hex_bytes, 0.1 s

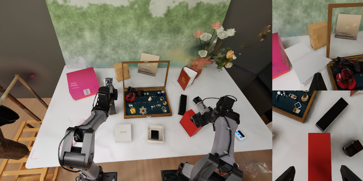R 375 686 366, -11 86 50, 89 -14 43, 77. L -142 675 564, 10 31 95, 100 -1 -10, 0. Camera 879, 2 78 63, 100 -2 0

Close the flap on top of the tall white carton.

8008008008008008002A585E7F58077FF835805FFF
